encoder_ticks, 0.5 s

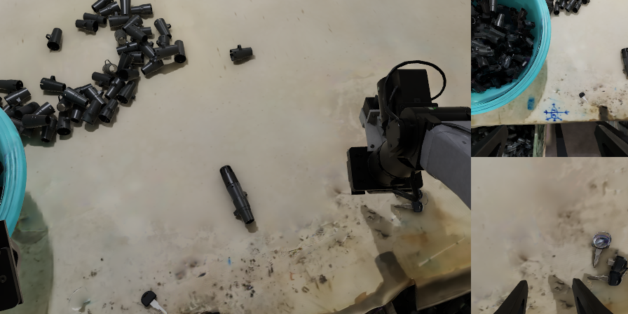R joints -14 101 69 -42 1 -1, 361 -279 58, 24 -6 -97, -24 -97 0, 46. L joints 12 78 100 -83 6 11, 283 233 310, 48 1 -88, -1 -100 -2, 92. Camera 107 23 700, 48 -14 -86, -28 -96 0
1886,3197,2828,1568,2055,2038,46,2188,2931,3183,1101,2118,2178,92

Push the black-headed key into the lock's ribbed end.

2019,3147,2790,1536,2063,2064,47,2188,2931,3183,1101,2118,2178,92
